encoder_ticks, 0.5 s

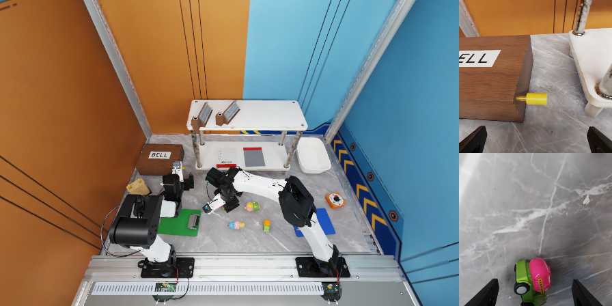R joints 56 129 106 -59 0 -68, 257 83 29, 7 10 -99, 82 56 11, 70. L joints -2 90 21 47 -7 3, 389 306 81, 93 8 -37, 5 -99 -9, 96. Camera -143 75 863, 65 -1 -76, -1 -100 1
2690,3515,3249,1377,2049,1271,70,2021,3070,2290,2578,1967,2077,96

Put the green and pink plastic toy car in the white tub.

2689,3518,3232,1396,2053,1269,70,2021,3070,2290,2578,1967,2077,96
